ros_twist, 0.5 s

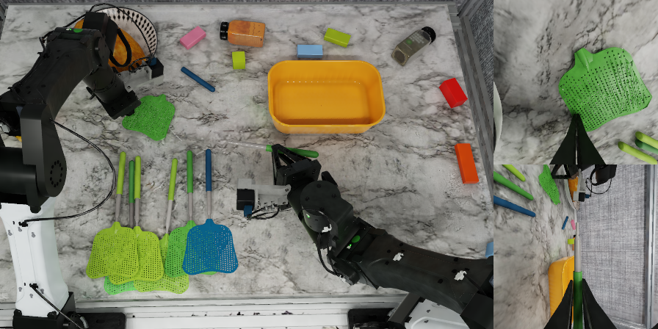R 301 -76 140, 88 39 -28, 32 -4 95, 12. L 458 236 16, 3 -15 -99, -82 -57 7, 0. Camera 6 -4 850, 36 -2 -93, -2 -100 2

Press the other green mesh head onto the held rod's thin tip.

right_twist: {linear: {x: 0.000, y: 0.000, z: 0.000}, angular: {x: 0.00, y: 0.00, z: 0.00}}
right_gripper: {position: 0.000}
left_twist: {linear: {x: -0.001, y: 0.000, z: 0.000}, angular: {x: 0.00, y: 0.00, z: -0.01}}
left_gripper: {position: 0.000}
